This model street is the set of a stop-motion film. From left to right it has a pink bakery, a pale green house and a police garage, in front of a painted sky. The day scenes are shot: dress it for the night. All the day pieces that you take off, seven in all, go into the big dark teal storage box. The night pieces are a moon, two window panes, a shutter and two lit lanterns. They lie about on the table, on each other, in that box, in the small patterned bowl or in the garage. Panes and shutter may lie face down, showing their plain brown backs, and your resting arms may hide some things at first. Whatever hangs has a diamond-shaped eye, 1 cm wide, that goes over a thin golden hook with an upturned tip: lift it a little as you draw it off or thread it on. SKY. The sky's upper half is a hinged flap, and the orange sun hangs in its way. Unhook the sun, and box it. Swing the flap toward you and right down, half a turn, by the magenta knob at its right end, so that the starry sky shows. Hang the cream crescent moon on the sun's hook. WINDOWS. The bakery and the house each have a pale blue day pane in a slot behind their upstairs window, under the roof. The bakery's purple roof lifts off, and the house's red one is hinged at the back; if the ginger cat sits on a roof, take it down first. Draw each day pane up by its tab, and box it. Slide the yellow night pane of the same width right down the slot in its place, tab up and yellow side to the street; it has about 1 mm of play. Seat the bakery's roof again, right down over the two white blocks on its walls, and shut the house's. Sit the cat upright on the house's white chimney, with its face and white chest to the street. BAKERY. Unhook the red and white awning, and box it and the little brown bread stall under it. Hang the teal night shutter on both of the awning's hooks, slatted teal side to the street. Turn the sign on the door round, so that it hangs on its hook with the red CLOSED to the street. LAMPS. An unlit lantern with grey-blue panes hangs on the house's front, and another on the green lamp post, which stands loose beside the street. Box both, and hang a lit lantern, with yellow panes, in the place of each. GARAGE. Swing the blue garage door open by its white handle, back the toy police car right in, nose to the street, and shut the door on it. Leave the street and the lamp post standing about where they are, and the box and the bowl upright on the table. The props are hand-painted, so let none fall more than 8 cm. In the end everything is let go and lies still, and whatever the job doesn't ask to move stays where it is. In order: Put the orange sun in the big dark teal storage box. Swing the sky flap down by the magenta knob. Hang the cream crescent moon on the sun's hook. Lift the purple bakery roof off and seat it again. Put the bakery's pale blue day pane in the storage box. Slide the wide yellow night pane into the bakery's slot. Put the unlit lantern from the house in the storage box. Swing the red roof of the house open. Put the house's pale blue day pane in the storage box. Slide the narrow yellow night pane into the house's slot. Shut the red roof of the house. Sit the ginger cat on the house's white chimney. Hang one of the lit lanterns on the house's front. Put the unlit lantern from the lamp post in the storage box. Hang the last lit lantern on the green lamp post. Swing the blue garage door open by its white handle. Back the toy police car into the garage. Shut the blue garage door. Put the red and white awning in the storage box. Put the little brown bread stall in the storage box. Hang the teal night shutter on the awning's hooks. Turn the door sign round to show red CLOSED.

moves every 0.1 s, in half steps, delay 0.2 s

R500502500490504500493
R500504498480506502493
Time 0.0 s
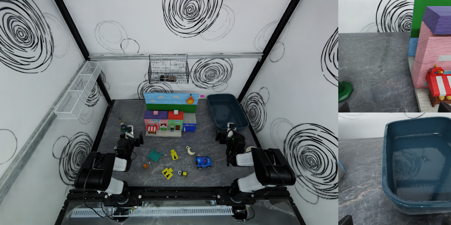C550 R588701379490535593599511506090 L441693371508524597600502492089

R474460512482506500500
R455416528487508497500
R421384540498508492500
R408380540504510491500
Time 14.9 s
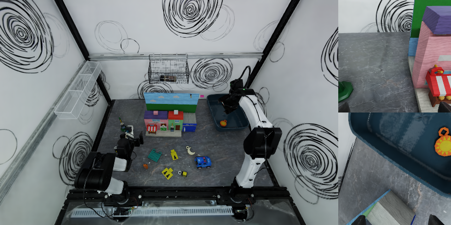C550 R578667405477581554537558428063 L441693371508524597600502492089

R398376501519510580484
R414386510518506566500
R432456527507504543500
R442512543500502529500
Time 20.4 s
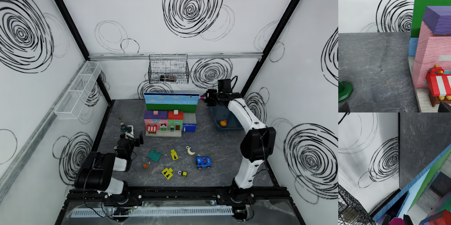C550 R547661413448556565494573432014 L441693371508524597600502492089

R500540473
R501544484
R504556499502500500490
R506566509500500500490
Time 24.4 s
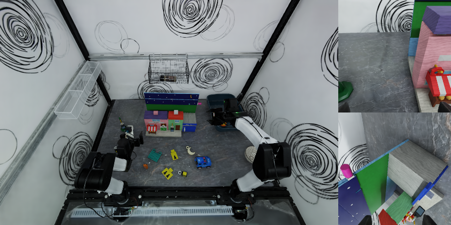C550 R553681383452568556525571434052 L441693371508524597600502492089

R471532414538424418500
R475532420538420420500
R477530423537420423500
R476530427535418423500
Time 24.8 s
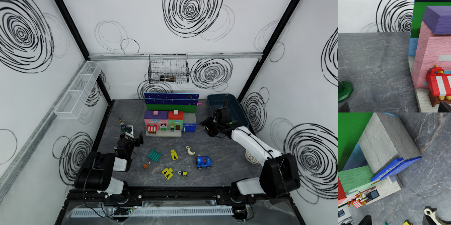C550 R546687368456576549571562467052 L441693371508524597600502492089

R476532427533416423500
R479540429527414425500
R483548428521412424500
R481540432515412425500
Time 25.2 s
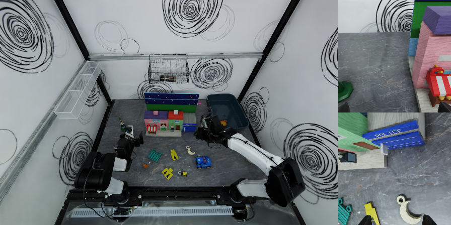C550 R539693356462583541592536513052 L441693371508524597600502492089

R478534435509410427500
R487536441486422427500
R493530448471434431500
R503524469446464438500
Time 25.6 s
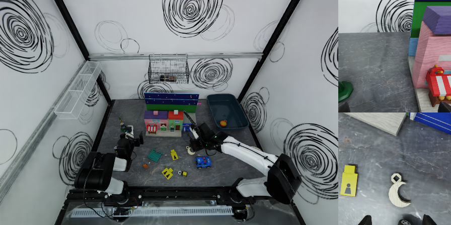C550 R533700345476593526584507554052 L441693371508524597600502492089

R515522476426490442500
R510524500431506454500
R504526509439514464500
R516540488453512473500
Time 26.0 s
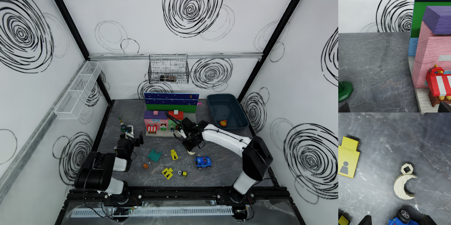C550 R529704348498600499580503560052 L441693371508524597600502492089

R524554470465508479500
R530538459476504485500
R526520468485504489500
R521508475490504492500
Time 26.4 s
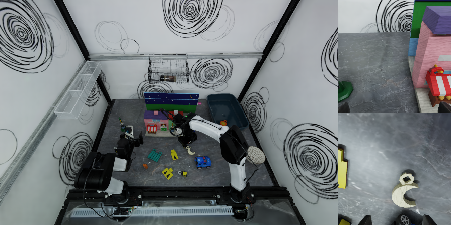C550 R529711348505599485581504558052 L441693371508524597600502492089

R520506477490504492500
R518506478490504492500
R518504480490504492500
R516504480492504493500
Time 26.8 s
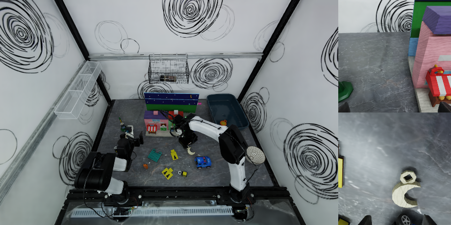C550 R530711347506599484582504558052 L441693371508524597600502492089

R513504485492502493500
R510502490495502497500
R503498497
hold
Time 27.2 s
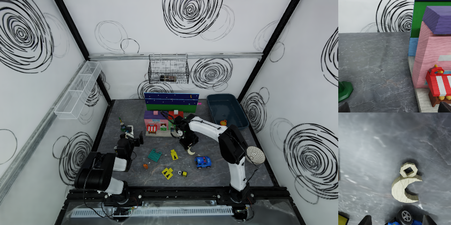C550 R532711345508598481582504557052 L441693371508524597600502492089

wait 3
R499516504502498502500
R499534506503496503500
R501544506503496503500
R498546509503496505500
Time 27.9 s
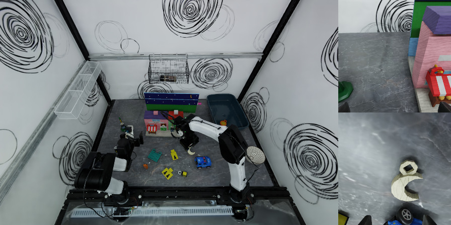C550 R533714344509597480583504556052 L441693371508524597600502492089

R494542510503496505500
R491538508503494505500
R491534506503494505500
R491532504503494505500
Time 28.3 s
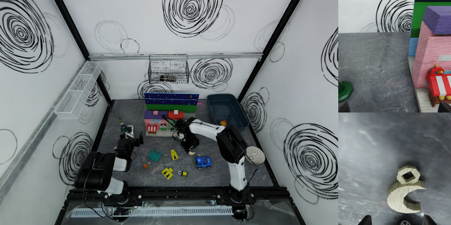C550 R534719344509597479583505556052 L441693371508524597600502492089

R492528502503494503500
R492524502503494503500
R493516504503494503500
R491512504503496503500
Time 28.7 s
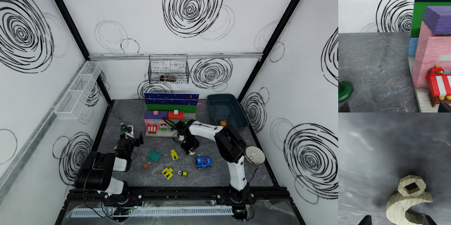C550 R535723343509597479583505556052 L441693371508524597600502492089

R491508506503496503500
R491506504
R493506504
R493506504
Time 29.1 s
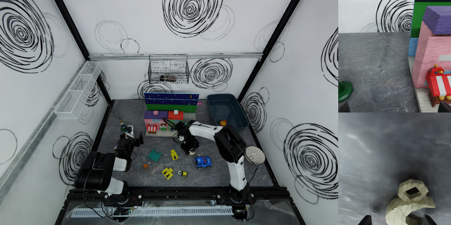C550 R534723343508597479582505556052 L441693371508524597600502492089

R495506503
R497504503
hold
hold
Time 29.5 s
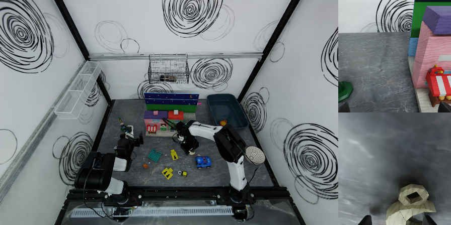C550 R534724344508598480582505557052 L441693371508524597600502492089

R500500500500498500460
R500500500500500500460
R500500500500500498467
R500500498500500498482
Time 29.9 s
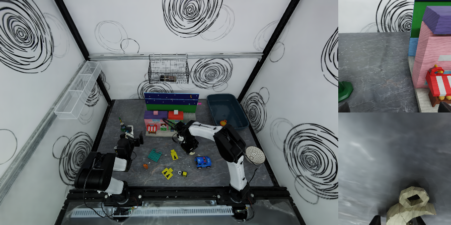C550 R534724344507598480581506558020 L441693371508524597600502492089

R500500500500500498482
R500500500500500498482
hold
hold
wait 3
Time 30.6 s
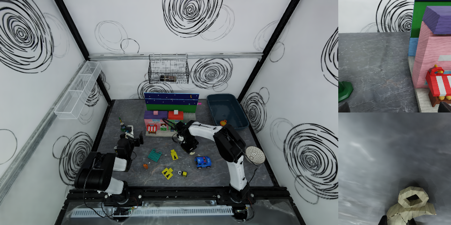C550 R534724344508598480581506558019 L441693371508524597600502492089

hold
R498466500502500502490
R499432504506500501490
R499404516519496502490
R501384533535492503490
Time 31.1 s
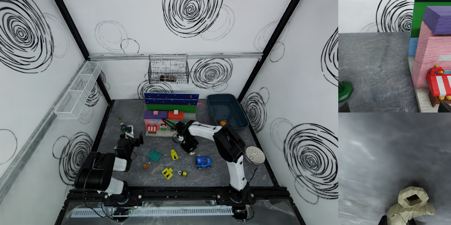C550 R534723343509597478581505558019 L441693371508524597600502492089

R507360554566488504490
R511346571591486505490
R514330583610492509490
R515324589617498512490
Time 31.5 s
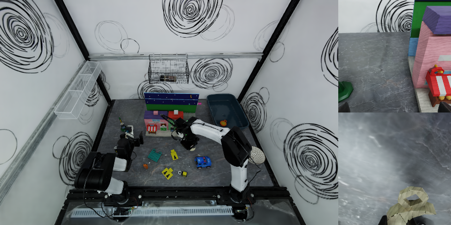C550 R533707348507600501578494563019 L441693371508524597600502492089

R510320602621510521490
R502316612623518531490
R504326624619530542490
R504330632617538551490
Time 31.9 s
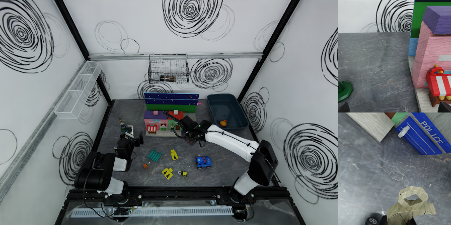C550 R534683362499583555579467551019 L441693371508524597600502492089

R499362637606540555490
R495386638596538557490
R498404631586534557490
R498418623580530557490
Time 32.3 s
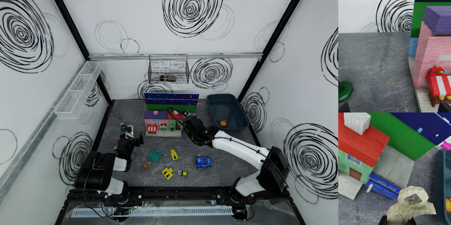C550 R532672380496554584591467525019 L441693371508524597600502492089

R500416613572526550490
R501406608565524547490
R503418591550516534490
R507426578536510525490
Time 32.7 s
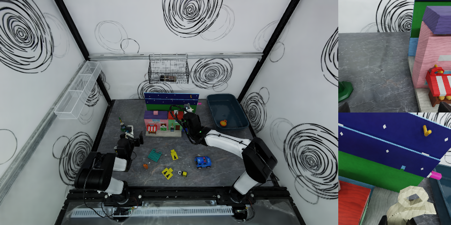C550 R530673397499534594597477510019 L441693371508524597600502492089

R511432553527508519490
R511444534522504516490
R509448521519502512490
R505450515517502513490
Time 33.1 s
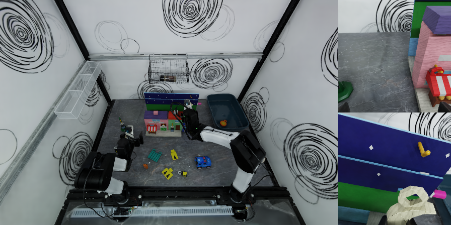C550 R531672405501529596598480505019 L441693371508524597600502492089

R507448513517502513490
R507446513517502513490
R506446511517502513490
R506446511517502513490
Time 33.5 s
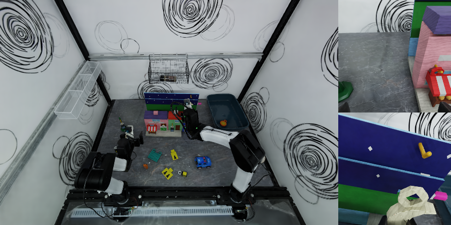C550 R531672405500529596598480506019 L441693371508524597600502492089

R506448511517502513490
R504454507515502511490
R501464504512500508490
R500474500507500505490
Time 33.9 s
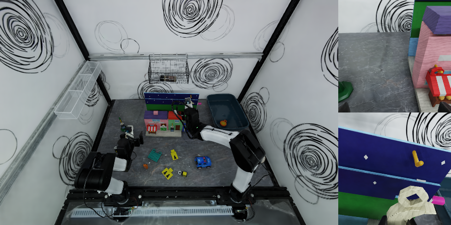C550 R531668407500524597599484504019 L441693371508524597600502492089

R502482498
R502488498
R502490498
R502496498
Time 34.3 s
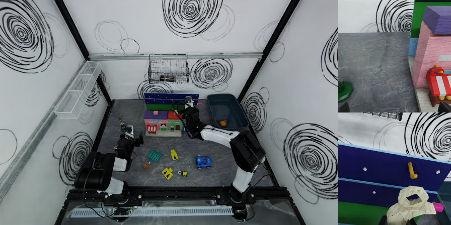C550 R531666407500522598599485503019 L441693371508524597600502492089

hold
hold
R500504498
R500504500
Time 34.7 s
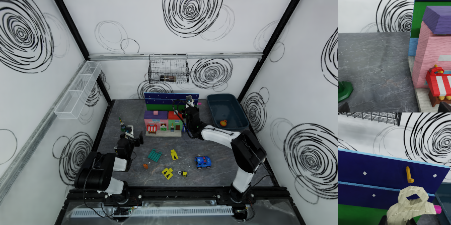C550 R531665407500521598599486503019 L441693371508524597600502492089

R500504498
R500504500
R500504500
R500504498
R500504498
R500504500
R502504500
R503506512
R505506523
R506506529
R505514532
R499526523
R493534516495498495490
R492534512495498495490
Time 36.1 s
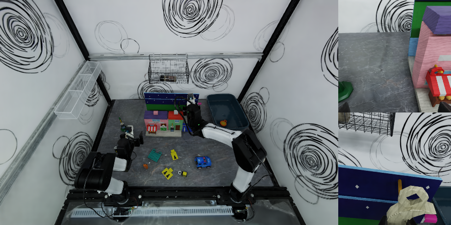C550 R533662410501519598599487502019 L441693371508524597600502492089

R494530510495498497490
R494528510
R494526510
R496522509
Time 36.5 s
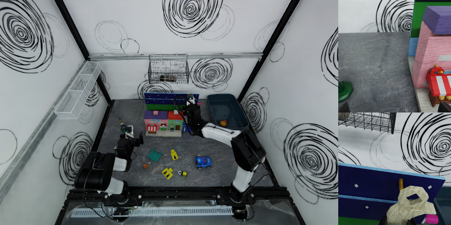C550 R533663411500520598599486503019 L441693371508524597600502492089

R497514507
hold
R500496502
R500494500
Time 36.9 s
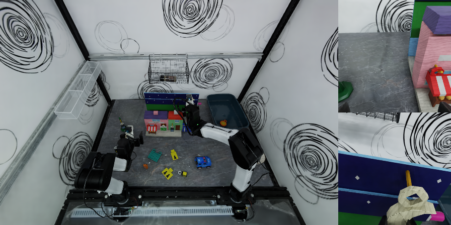C550 R532666411500522598599485503019 L441693371508524597600502492089

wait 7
R501500504
R502500508
R501500512
R501502512
R498508509
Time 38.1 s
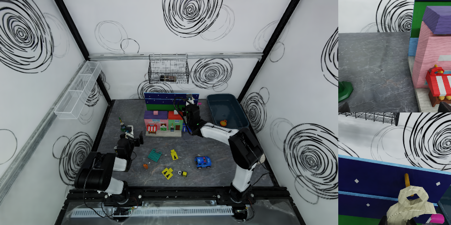C550 R532665412500521598599486503019 L441693371508524597600502492089

R499506506
R499504504
R499504504
R499504504
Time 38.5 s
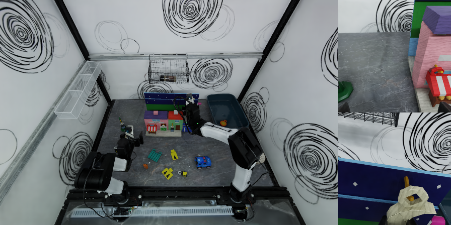C550 R532666413500521598599486503019 L441693371508524597600502492089

R499504504
hold
hold
hold
R501502504
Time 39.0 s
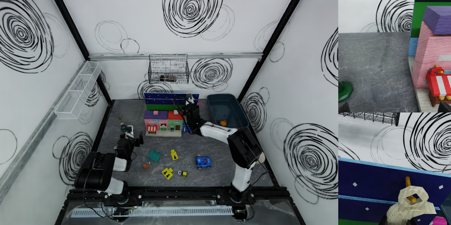C550 R532666413500521598599486503019 L441693371508524597600502492089

R502506508
R502508510
R503508512
R500510508
R495510505
R497508503
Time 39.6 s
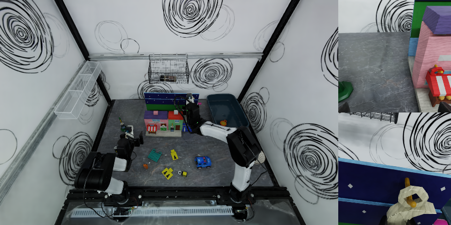C550 R533667415500521598599486503019 L441693371508524597600502492089

R496506501
hold
hold
hold
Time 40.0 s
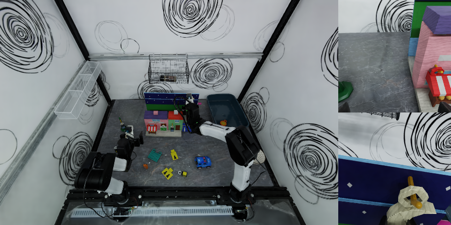C550 R532668416500522598599486503019 L441693371508524597600502492089

hold
R500502498500500498515 L506514478490498500473
R500502498500500498515 L511528457480498502473
R500498471500502498513 L533486462484498503484
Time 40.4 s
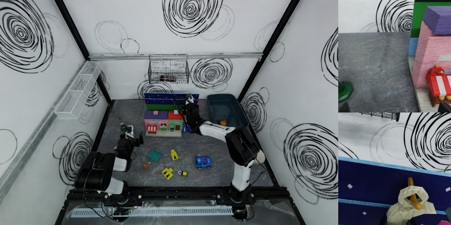C550 R532668416500521598599486503026 L441693370508525597600502492070

R500494445 L554444476490500502500
R503494430 L575414515494498501500
R502484422 L579406546494494501500
R502472444503502503500 L581420573490488500500
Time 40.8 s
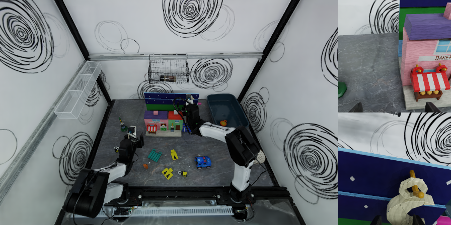C550 R532670411500523597599483504033 L451681367512522597599503487062

R505478464503504503500 L575426582490484500500
R510488479 L565436592494482499500
R511496483 L555440597500480498500
R511496483 L540456592503482495500
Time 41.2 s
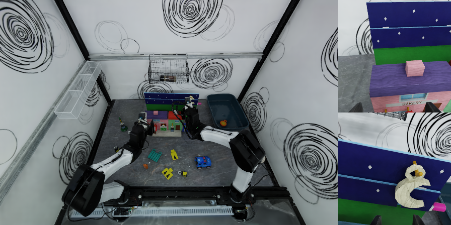C550 R530667406499521598599484505033 L469663383510521597599502489062

R511496485 L530468584507486494500
R509496486 L516508554503490495500
R509496486 L510540528502494498500
R509496486 L502540510500496498500
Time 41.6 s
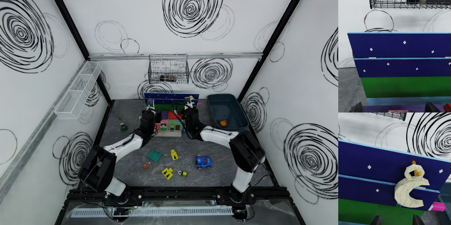C550 R530667406499521598599484504033 L474661396506520598600501494062

R508496490 L500526502
R505500495 L500508500
R502504498
R500506500 L500504500
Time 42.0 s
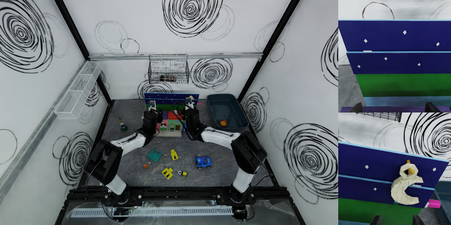C550 R531666404500521598599485503033 L474665396505520598600501495062

R500506500 L500508500
L500508500
L500510500
L502508498
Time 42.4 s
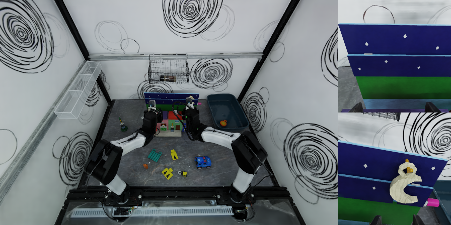C550 R531666404501521598599485503033 L474664397505519598600501495062

L502504498
hold
hold
hold
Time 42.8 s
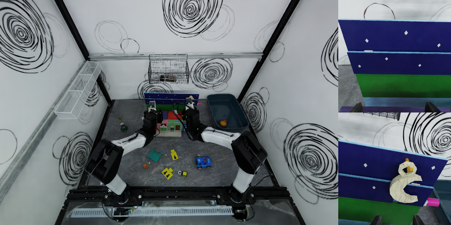C550 R531666404501521598599485503033 L474666396504520598600501496062

L503514503495500503500
L505530505491500506500
L506538507489500506500
L506536507489500506500
L503526505493500506500
L503518503495500503500
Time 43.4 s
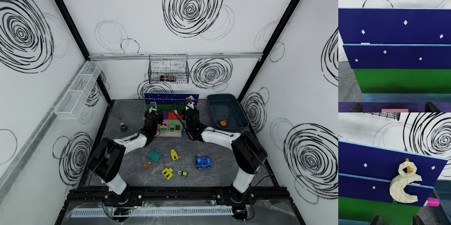C550 R531666404501521598599485503033 L475671397503524597600503496062

L503510503
L500504502
hold
hold
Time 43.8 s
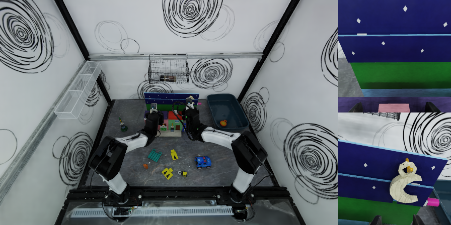C550 R531666404501521598599485503033 L475673397503525597600503496062

L500500502498500502460
L500500502498500502460
L500500502498500502460
L500500502498500502472
